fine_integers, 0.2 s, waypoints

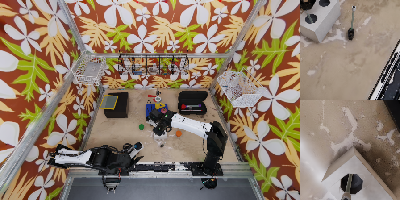R 227 14 107, 14 19 -97, 81 -58 0, 28. L 64 130 157, 40 -66 -63, -85 -52 0, 52. Camera -125 60 896, 63 1 -78, 0 -100 -1
22687,1381,10653,-26870,-13821,-3153,2779,6413,13009,15713,21903,-12304,10334,5240

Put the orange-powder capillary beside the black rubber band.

22983,1769,8776,-26778,-13767,-3331,2780,6456,13048,15695,21933,-12292,10353,5264
